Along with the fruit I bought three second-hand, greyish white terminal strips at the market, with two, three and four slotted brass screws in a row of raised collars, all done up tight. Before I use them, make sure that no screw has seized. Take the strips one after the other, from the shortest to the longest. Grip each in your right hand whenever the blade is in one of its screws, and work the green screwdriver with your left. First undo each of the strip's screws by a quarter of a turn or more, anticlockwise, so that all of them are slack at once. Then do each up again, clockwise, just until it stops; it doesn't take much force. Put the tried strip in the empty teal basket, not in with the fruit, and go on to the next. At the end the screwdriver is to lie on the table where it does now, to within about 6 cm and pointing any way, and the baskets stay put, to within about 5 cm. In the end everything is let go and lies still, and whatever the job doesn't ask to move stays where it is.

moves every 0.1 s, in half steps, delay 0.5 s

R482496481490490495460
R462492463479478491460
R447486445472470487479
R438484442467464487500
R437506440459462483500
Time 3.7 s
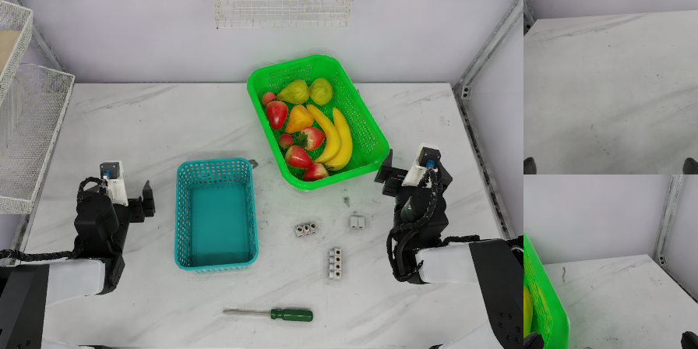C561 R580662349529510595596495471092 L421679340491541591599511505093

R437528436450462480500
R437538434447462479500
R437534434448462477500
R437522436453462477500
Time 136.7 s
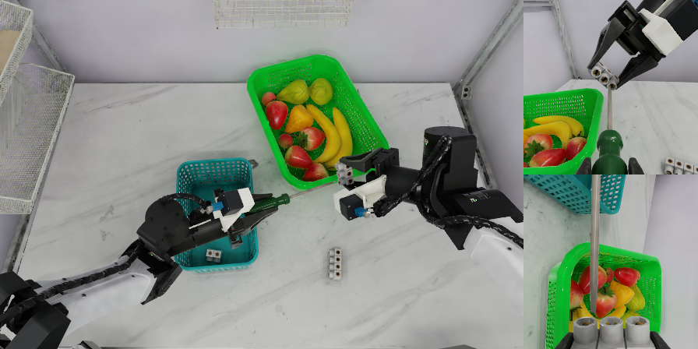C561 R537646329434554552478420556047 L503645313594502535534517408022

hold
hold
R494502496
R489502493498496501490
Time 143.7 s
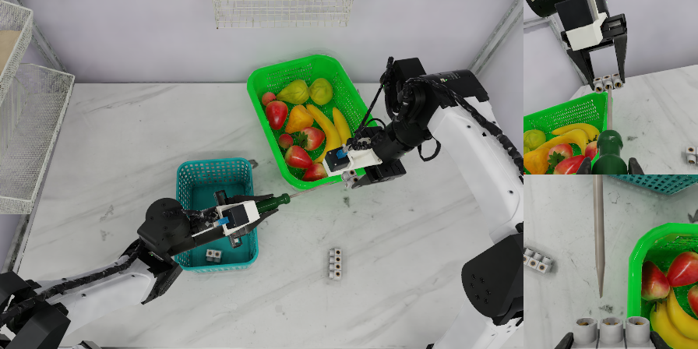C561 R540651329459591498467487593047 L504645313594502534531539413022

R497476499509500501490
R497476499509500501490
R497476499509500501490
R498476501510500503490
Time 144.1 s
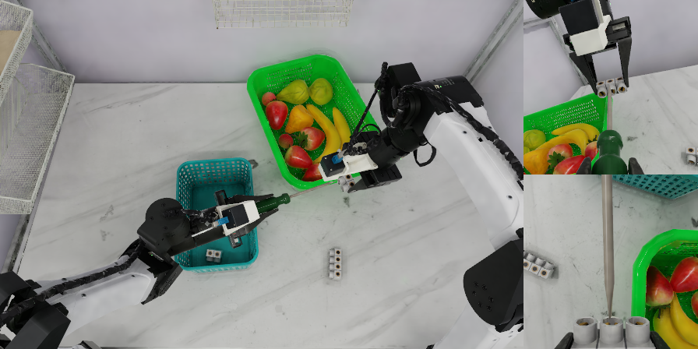C561 R538652327459591498466487593047 L504645313594502534531539413022

R498478501510500503490
R500484500507500502490
R500494500
hold
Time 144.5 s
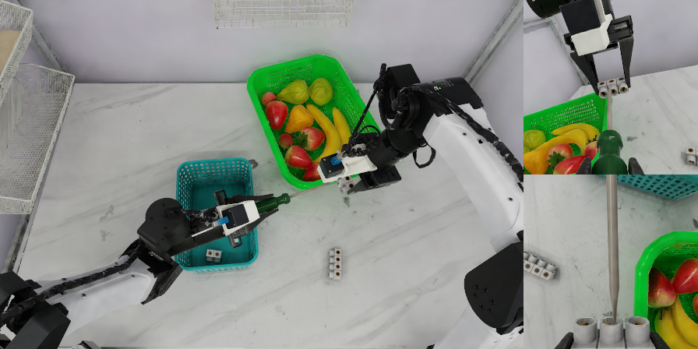C561 R538652326459591498467487593047 L504645313594502534531539413022

R498506501
R498504501
hold
hold
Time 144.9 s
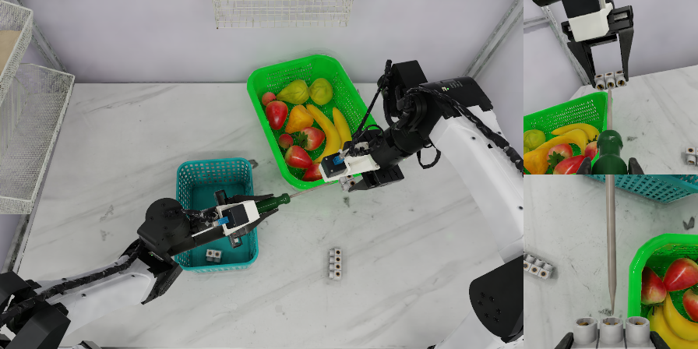C561 R538648326458591502467482593047 L504645313594502534531539413022

hold
hold
R502494495
R505486490
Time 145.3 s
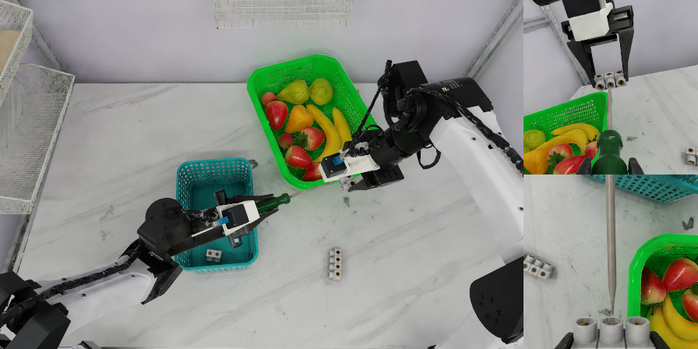C561 R538649326458591502467483593047 L504645313594502534531539413022

R505486490
R505486492
R503490497
R501494502
R500498506
R499500509
R498500507
R498500507
R498500507
R498500507
R498500507
R498500507
R498500507
R500500504
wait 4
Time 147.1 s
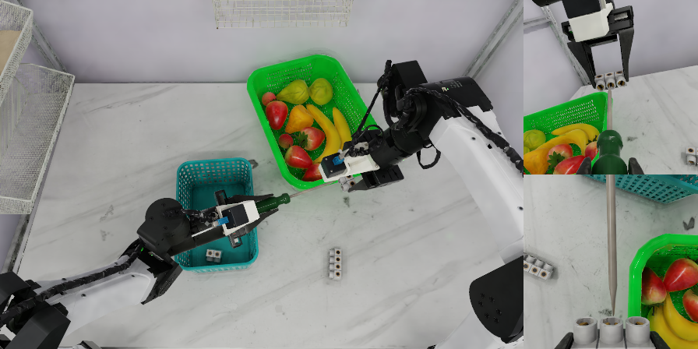C561 R538649326458591502467483593047 L503645313594502534531539413022

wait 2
R494502496498498501490
R489502493498496501490
R485500493500494500490
R482500492500494500490
R487498494
R489498493
R489498493
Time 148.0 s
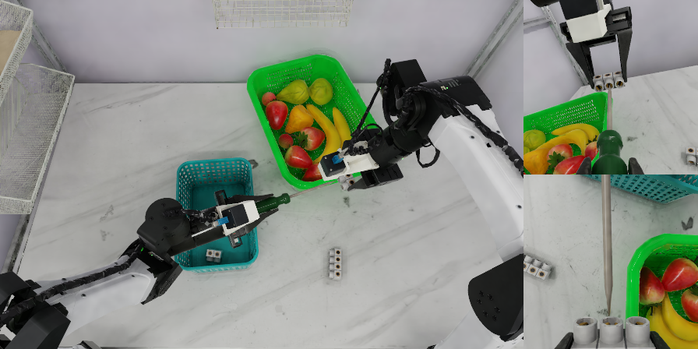C561 R537649327458591502466483593047 L503645313594502534531539413022

R489498493
R489496493
R489498493
R489498493
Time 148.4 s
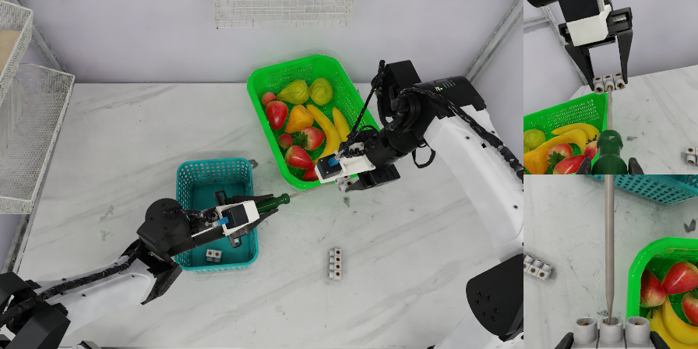C561 R537649326460591502465483592047 L503645313594502534531539413022

R489496493
R489498493
R489498493
R490498495
R492498495
R491498493
R493498492
R493498492
R493498492
R493498494
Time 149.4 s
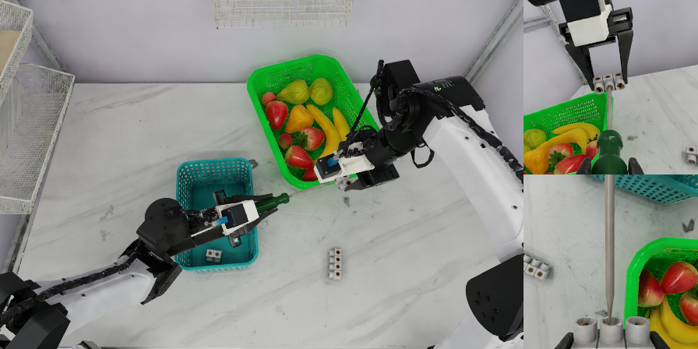C561 R536649327460591502464482592047 L503645313594502535531539413022

R493498494
R493498494
R493498494
R493498494
R493498494
R509498501497504503490
R522498507497508503490
R531498510497510503490
R539498513497512503490
R544500515500514500490
R550504520500514496490
R559508525504514488490
R561510526505514485490
R559512525504512483490
R556512524506512483490
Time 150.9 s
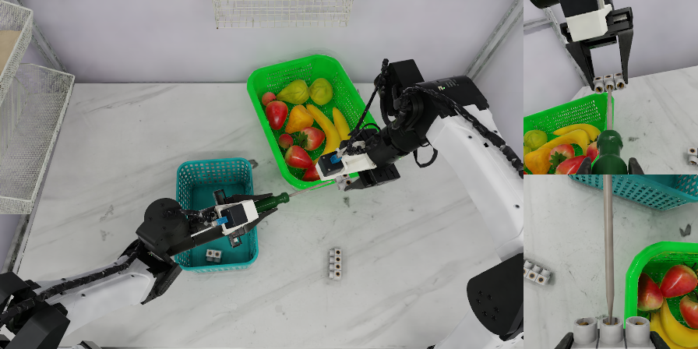C561 R535648326453589500466483593047 L503645313594501535531539414022

R554512524506512483490
R554512524506512483490
R555512526506512483490
R552502523506510483490
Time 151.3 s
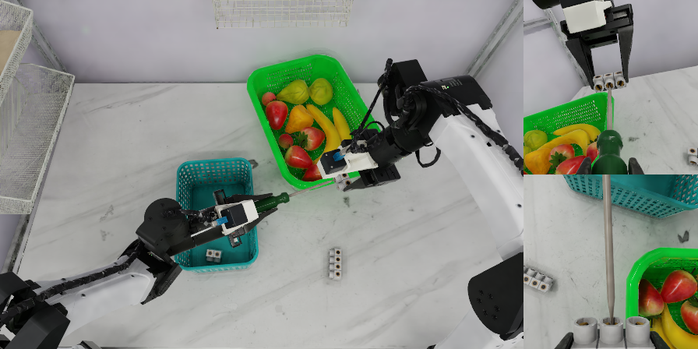C561 R535647326452588499468483593047 L503645313594501535531539414022

R539494517504506483490
R526492512505502485490
R519496510504502488490
R518506508502502489490
R518508508502500489490
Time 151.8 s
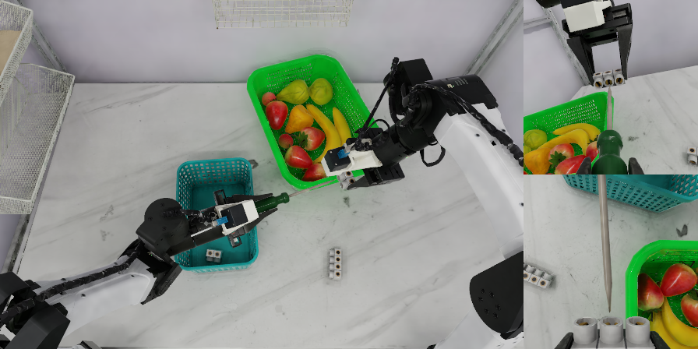C561 R538647327452588501471483594047 L503645313594502535531539413022

R518508508502500489490
R518508508504502488490
R516506509502502489490
R512504508503500492490
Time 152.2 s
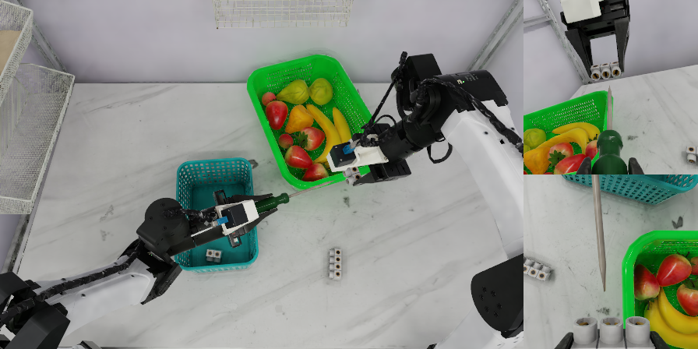C561 R540645328453588503472482594047 L503645313594502535531539413022

R507502508
R503502503
hold
hold
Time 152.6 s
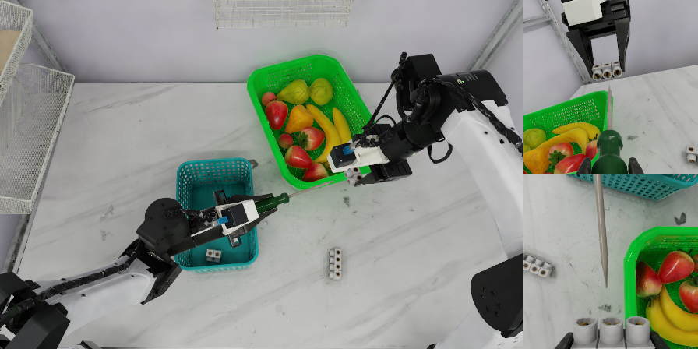C561 R541646328456590503472483594047 L503645313594502535531539413022

hold
R490504497
R483508494
R479510491
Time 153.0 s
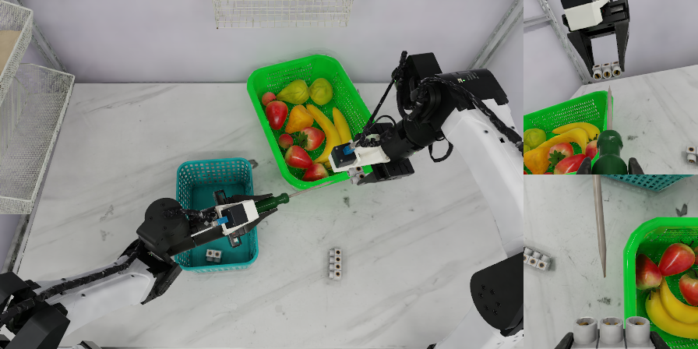C561 R542646329458591504472483594047 L503645313594502535531539413022

R479512489
R477508490
R477504490
R479504489
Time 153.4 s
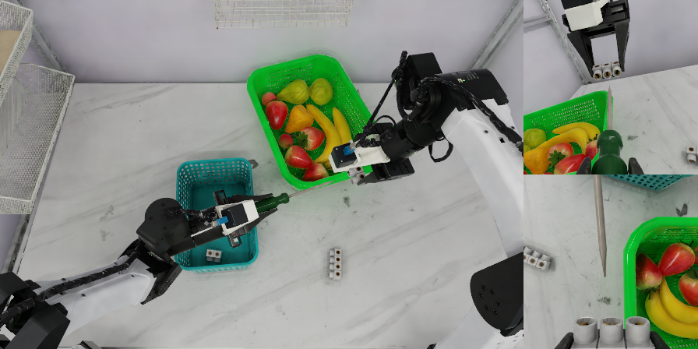C561 R542646329458591504471483594047 L503645313594502535531539413022

R482502487
R485498489
R490492491
R493490492
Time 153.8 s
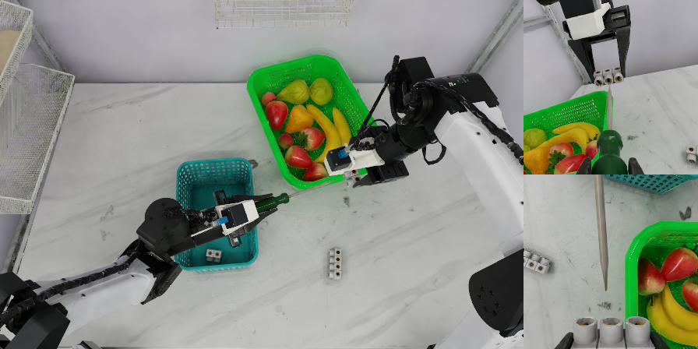C561 R540649328458591503470483594047 L503645313594502535531539413022

R494490489
R494490489
R495490491
R496492495
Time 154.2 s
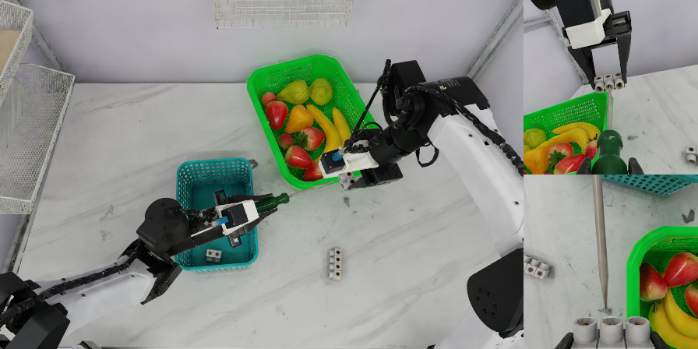C561 R539650328459591502470484594047 L503645313594502535531539413022

hold
hold
hold
hold
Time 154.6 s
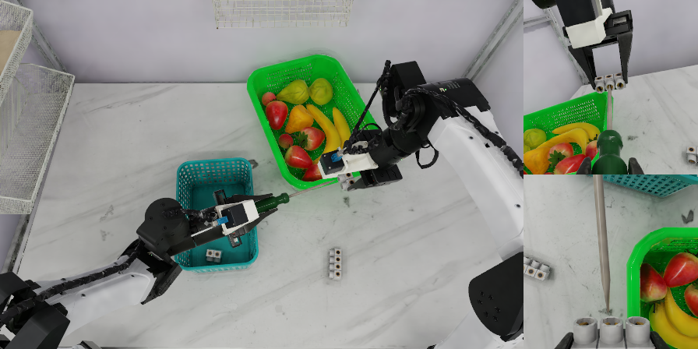C561 R538650327459591503471484594047 L503645313594502535531539413022

hold
R502492493
R506482487
R506482487
